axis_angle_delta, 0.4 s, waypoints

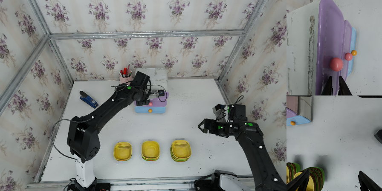R 247 -290 153, 48 27 -83, -6 -94 -34, 90. L 421 16 205, 54 -34 -77, -83 -7 -55, 13. Camera -129 51 877, 64 -2 -77, -3 -100 0

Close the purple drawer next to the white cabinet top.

right position: 0.0 0.0 0.0; rotation: 0.88 0.27 0.39 0.1; gripper: 9.0
left position: -2.5 1.0 0.3; rotation: 0.55 0.47 0.69 2.2
